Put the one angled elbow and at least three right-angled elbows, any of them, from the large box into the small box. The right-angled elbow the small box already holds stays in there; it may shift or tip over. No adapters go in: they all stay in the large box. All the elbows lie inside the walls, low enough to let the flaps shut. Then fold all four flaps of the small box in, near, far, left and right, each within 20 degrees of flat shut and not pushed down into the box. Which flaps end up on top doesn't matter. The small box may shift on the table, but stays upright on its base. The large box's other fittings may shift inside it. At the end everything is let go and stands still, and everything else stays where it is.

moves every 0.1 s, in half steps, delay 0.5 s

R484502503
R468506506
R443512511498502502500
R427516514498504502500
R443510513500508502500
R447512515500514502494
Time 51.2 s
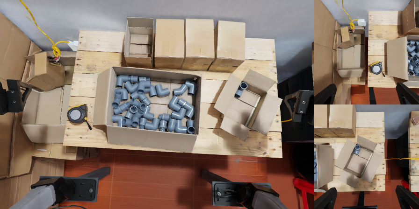C578 R591618278503588547600500494092 L414616288502587550600501496092

R445516519500516502494
R428522524498514502493
R424528525496514502488
R426528528496516502489
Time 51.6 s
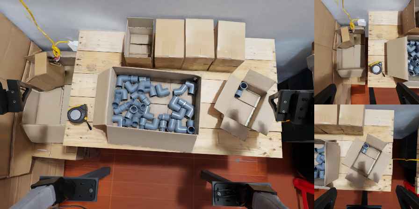C578 R580620280499589545600501500092 L414616288502587550600501496092

R428526526498516502494
R426524526498518502490
R426522526500518502494
R424520527500516504495
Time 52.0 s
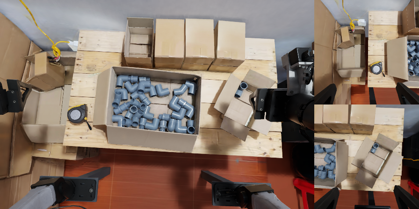C578 R568622281498590543600502500083 L414616288502587550600501496092

R424514529502516504489
R422510531504516504494
R420510529504514504494
R420514527502514506489
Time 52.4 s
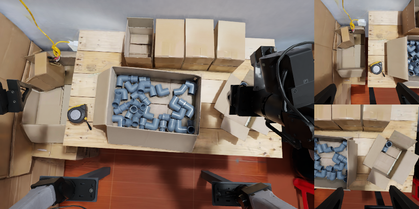C578 R555628283499593538600502498070 L414616288502587550600501496092

R420516527502514506494
R420516527502514504495
R418518527502512504489
R416520527500512504494
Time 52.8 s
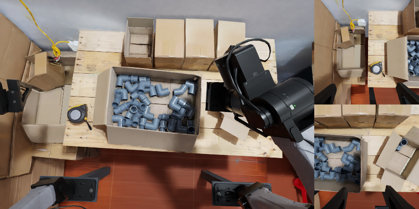C578 R541633286499594534600503496060 L414616288502587550600501496092

R418524525500512504494
R418526523500510504500
R421530521498510502500
R421530521498510504500
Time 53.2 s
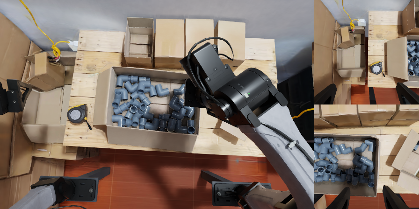C578 R528638289498595531600504493049 L414616288502587550600501496092

R421534519498510504500
R425540513496508502500
R425540511494508502500
R447528507496506500500
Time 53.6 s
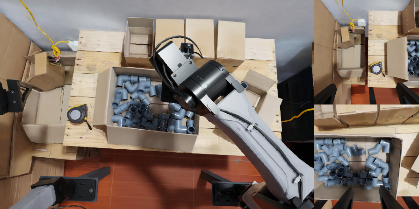C578 R514643292497596529599506491041 L414616288502587550600501496092

R460530502494506500500
R470530496494506498500
R468530498494504498500
R470534494492504498500
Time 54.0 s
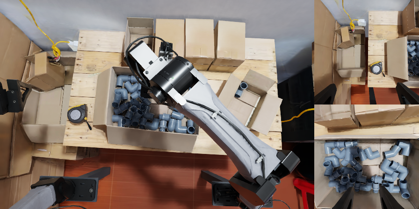C578 R501649296495596529599508489041 L414616288502587550600501496092

R477530491492502496500
R489520489492504496500
R493518488492502496500
R497522486492502496500
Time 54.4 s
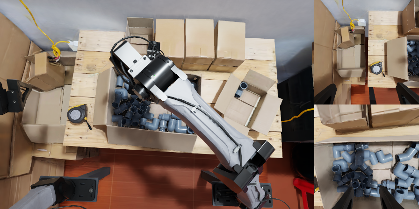C578 R493653299494595529599510488041 L414616288502587550600501496092

R499526484490502495500
R497532486490502495500
R495538486490502493500
R495540486490502493500
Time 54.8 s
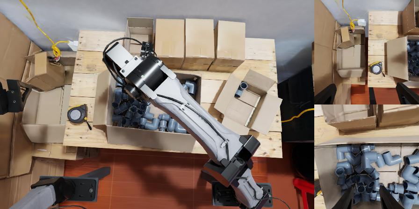C578 R489656300493595529599511487041 L414616288502587550600501496092

R497536486490502493500
R497530486492502496500
R497526486492502496500
R497524486492502496500
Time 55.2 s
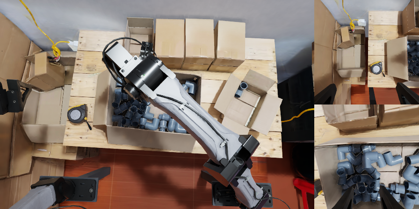C578 R489656300493595529598511487041 L414616288502587550600501496092

R497522488494502496500
R497522488494500496500
R497522488494500496500
R497522488494500496500
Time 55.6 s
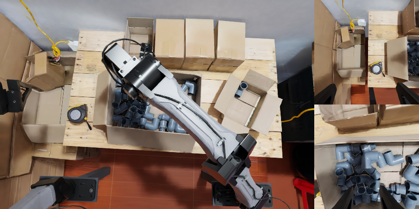C578 R489658300494596528599510487041 L414616288502587550600501496092

R497522488494500496500
R497522488494500496500
R499520490494502496500
R500518494494502496500
R502512496
R504502496
R504494498
R502492498
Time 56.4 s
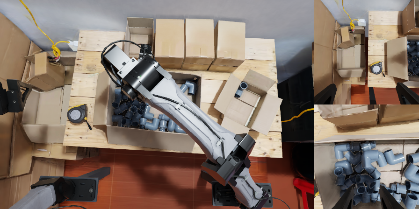C578 R488659299494596527599510487041 L414616288502587550600501496092

R502492498
R502492498
R502492498
R502492498
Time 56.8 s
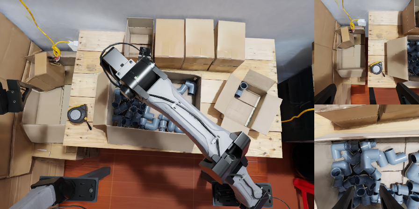C578 R488662299496597525599508486041 L414616288502587550600501496092

R502492498
R502492498
R502492498
R500508502
R498526504
R498540504
R494540508
R489526513506500504500
R487516515506500506500
R491508511506500504500
R491502511506500504500
R495504510
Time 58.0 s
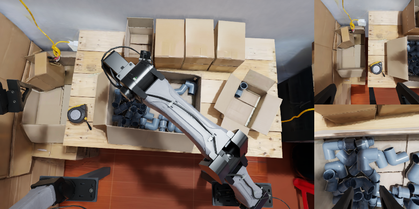C578 R488668298499597523599505486041 L414616288502587550600501496092

R495508510
R497510510
R497510510
R499510510
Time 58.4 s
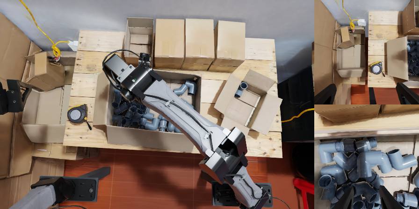C578 R487672299498597524599506486041 L414616288502587550600501496092

R500504508
R500502508
R502502506
R504502506
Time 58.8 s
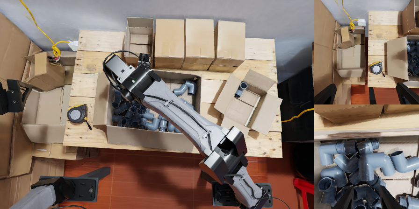C578 R487674300497597524599507486041 L414616288502587550600501496092

R504502506
R504502504
R504502504
R504502504
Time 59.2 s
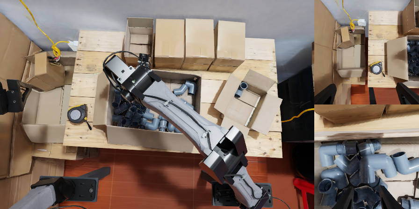C578 R486674300496597525599507486041 L414616288502587550600501496092

R504502506
R504500506
R504500506
R504502506
R504502506
R504500506
R504500506
R504502506
R504502504
R504500504
R504502504
R504500506
R504500506
R504510506
R504518508
R503526510
R501524514
R501518514
R503518514
R505518514
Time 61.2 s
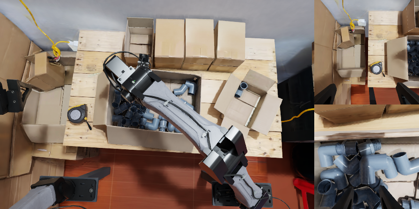C578 R486676300496597525599507486041 L414616288502587550600501496092

R505516514
R503518514
R503520514
R505518512
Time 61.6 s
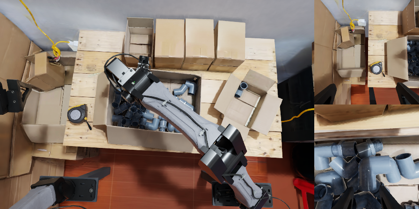C578 R486679300496597525599507486041 L414616288502587550600501496092

R505512510
R505506510
R505504510
R505504510
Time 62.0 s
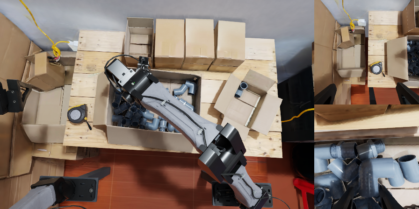C578 R486681301496597525599508486041 L414616288502587550600501496092

R506504508
R506504508
R506504508
R508504508
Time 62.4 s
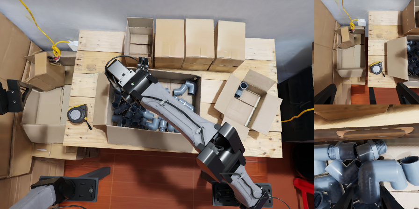C578 R485682301496597525599508486041 L414616288502587550600501496092

R508502508
R508504508
R506502508
R508502508
R506502508
R508502508
R508502508
R508502508500498498494
R506502508500498498494
R506502508500498498488
R506502508500498498488
R508502508500498498488
R508504506500498498488
R508502506500498498494
R508504504500498498494
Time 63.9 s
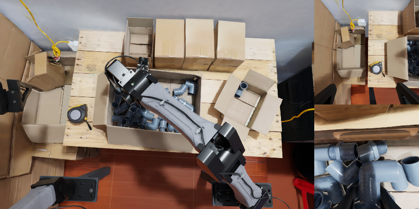C578 R485682301496597525599508486034 L414616288502587550600501496092

R508504504500498498494
R508504506500498498504
R508504506
R508504504
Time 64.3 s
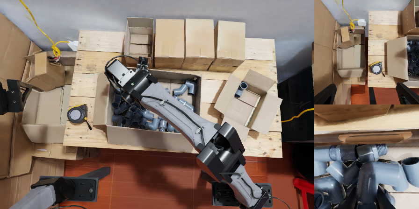C578 R485682301496597526599508486026 L414616288502587550600501496092

R508504506
R508504506
R508504506
R508504506
R508504504
R508504504
R506504504
R508504504
R508504504
R506464500502500502500
R506424496504500504500
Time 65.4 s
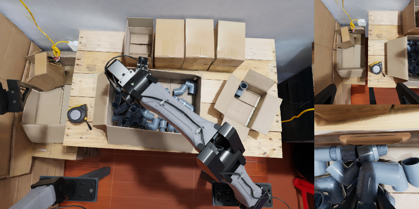C578 R485682301496597526599508487026 L414616288502587550600501496092

R511392489504498504500
R511362485506496504500
R538364474502490502500
R564374462500482498500
R583390455496478496500
R596406462498474496500
R598420470498470496500
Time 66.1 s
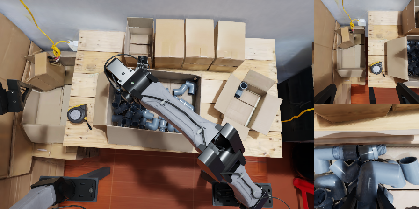C578 R485679301496597526599508487026 L414616288502587550600501496092

R590430473500470498500
R586432475502466500500
R586436473502462500500
R588438473502460500500
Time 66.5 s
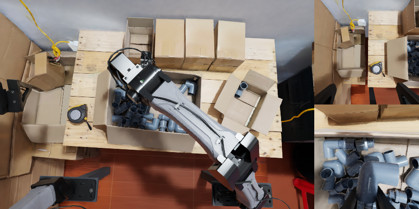C578 R492666298494597525600507494026 L414616288502587550600501496092

R588442475502458500500
R586448471500456500500
R584452469500456498500
R586456465500454498500
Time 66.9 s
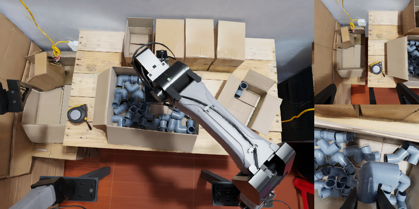C578 R506661295495598521600503507026 L414616288502587550600501496092

R589460461498454498500
R589464457496454498500
R589466459496454498500
R587470457496452500500
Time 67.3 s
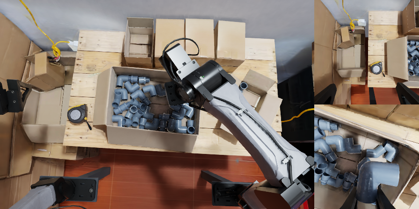C578 R521657293494598519597501524026 L414616288502587550600501496092

R583472457496454500500
R583474457496454502500
R583478457498454502500
R583482457498454502500
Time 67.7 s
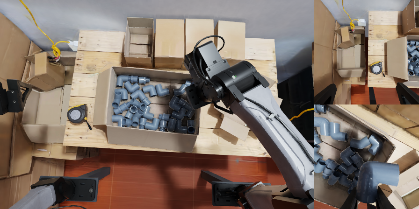C578 R535656291493599516591499541026 L414616288502587550600501496092

R581490457498454502500
R577494461498454504500
R572500462498456504500
R544492469500466504500
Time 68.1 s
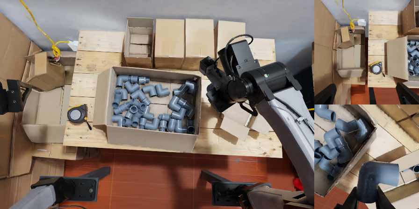C578 R549655289492599512582499557026 L414616288502587550600501496092

R532496472502470504500
R523498477504474506500
R525504479504478506500
R527500490506484506500
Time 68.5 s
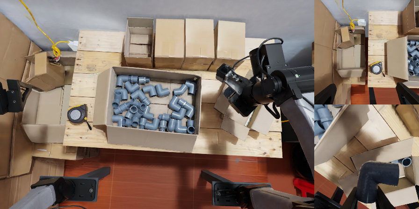C578 R564658286492599508571500570026 L414616288502587550600501496092

R516494497510486507500
R506494498510488507500
R498498498508490506500
R496498498508492506500
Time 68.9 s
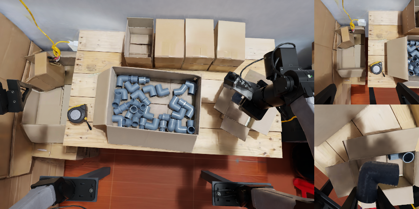C578 R572662283491600503562503578026 L414616288502587550600501496092

R496498500506494506500
R498500500506496506500
R498502498506496506500
R496500498504498506500
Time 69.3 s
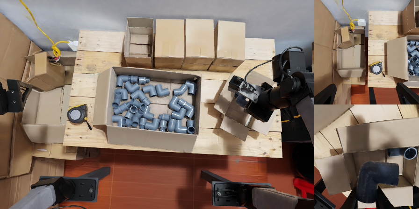C578 R576664282490600502558504582026 L414616288502587550600501496092

R494494498504498504500
R492488500506498504500
R492488500504498504500
R492488498504498504500
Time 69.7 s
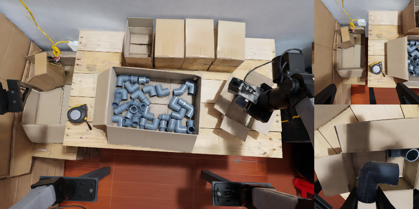C578 R577666282490599503555503583026 L414616288502587550600501496092

R492488498504500506500
R492488498504500506500
R492488498504500504500
R492488498504500504500
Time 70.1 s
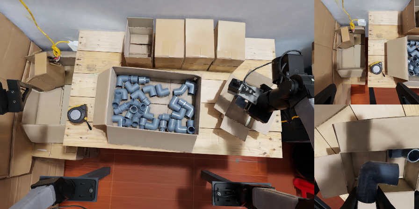C578 R577667282490599503555503584026 L414616288502587550600501496092

R492488498504500506500
R492488498504500506500
R492488498504500504500
R492488498504500504500
R499504490504496506500
R503520482504492506500
R505536480504486506500
R503540488508484506500
R498538502512486507500
R496536508512490505500
R495520512512494505500
R493516514510498505500
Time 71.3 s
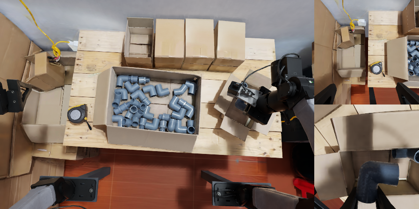C578 R578671280490599501553505584026 L414616288502587550600501496092

R493518512508498506500
R492512508504500506500
R490512505504500506500
R490508505504500506500
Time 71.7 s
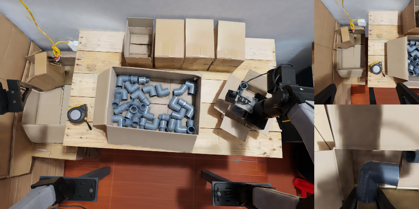C578 R579679278489599500548505587026 L414616288502587550600501496092

R488512503504500506500
R488508501502500506500
R488506501502500506500
R486506503504500506500
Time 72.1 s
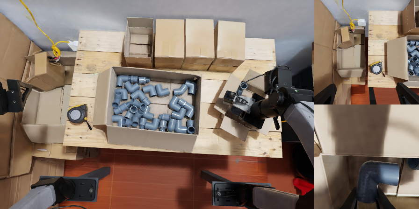C578 R579683279489599502548503588026 L414616288502587550600501496092

R486510501504500506500
R486508501502500506500
R486506499502502506500
R486506497500502506500
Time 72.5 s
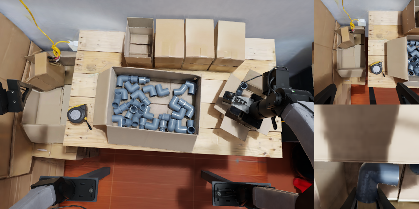C578 R579686280489599503548503588026 L414616288502587550600501496092

R486504497500500506500
R486504497500500506500
R486504497500500506500
R486504497500500506500
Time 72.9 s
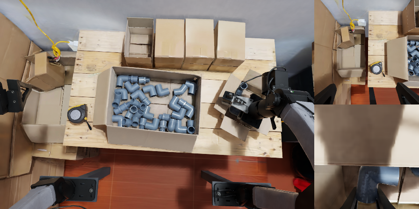C578 R579687280489599503548502588026 L414616288502587550600501496092

R486504497500500506500
R486504497500500506500
R488504497500500506500
R488504497
R488504497
R488504497
R488504497
R488504497
R486504497
R488504497
R488504497
R488504497500500506514
R488504497500500506508
R488502497
R492492502
R496490504
R498490502
R500490502
R502462504506502498500
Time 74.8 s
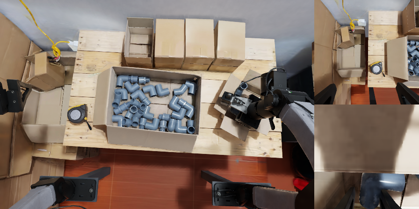C578 R578688280488599503547503588036 L414616288502587550600501496092

R504432508508502498500
R504400506508508496500
R506374502508516496500
R498362494506532494500
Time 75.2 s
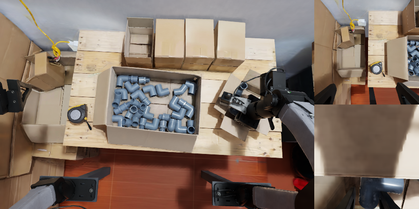C578 R577688280486599503547504588035 L414616288502587550600501496092

R491366481500544492500
R481380475496554492500
R481390475497560490500
R479402475499564488500
R477408477501566486500
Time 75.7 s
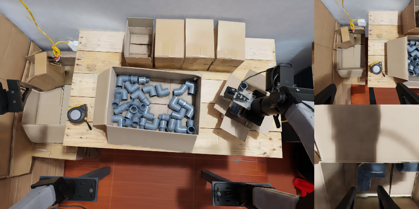C578 R577678283487599509550499587035 L414616288502587550600501496092

R475420482503568486500
R475430488503570486500
R474440492505572486500
R474448496507572484500
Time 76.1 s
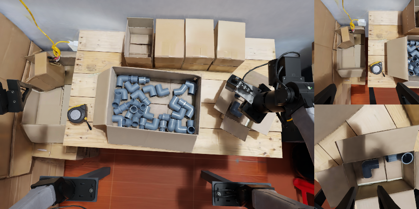C578 R572664284490599512566498575035 L414616288502587550600501496092

R474458500507572484504
R474462502509572485500
R476462507513572487505
R476462507517572487500
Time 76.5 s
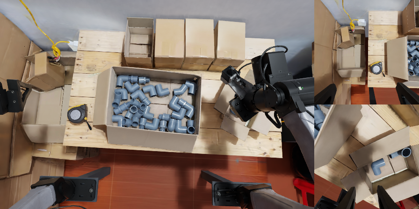C578 R563656283495599514583496555035 L414616288502587550600501496092

R475464509519572487500
R475468511521572487500
R475470513523572487505
R475472515525570487505
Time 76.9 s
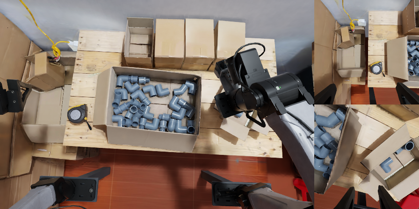C578 R553653284502599516595493530038 L414616288502587550600501496092

R475472517527570488505
R475474519529568490500
R475478519531568490500
R475480519531568490500
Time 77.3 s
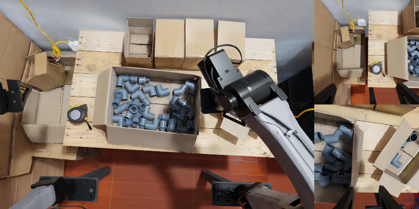C578 R543652285509598519600490502040 L414616288502587550600501496092

R471486520533566490505
R471488522533566490505
R470498524535564492500
R472502526535562492500
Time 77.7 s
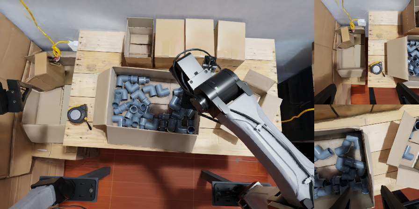C578 R533653287516596523596490474045 L414616288502587550600501496092

R493494520529548490500
R501494522527540490500
R509494521527534490500
R507494522525530489500
